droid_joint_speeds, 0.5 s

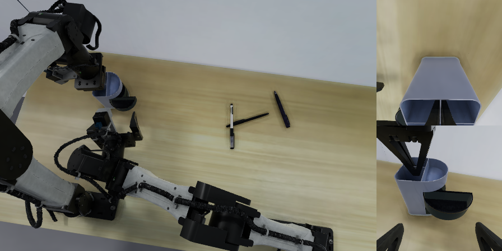R joints 79 150 114 -5 62 33, 259 250 71, 93 19 -31, 22 -97 6, 93. L joints 1 107 84 -67 0 -100, 345 315 96, -1 0 -100, 98 19 -1, 2. Camera 100 15 701, 25 4 -97, 14 -99 0

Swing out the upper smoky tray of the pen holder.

[-0.02, -0.21, -0.31, 0.24, -0.26, -0.09, 0.45, 0.00, 0.00, 0.00, 0.00, 0.00, 0.00, 1.00]
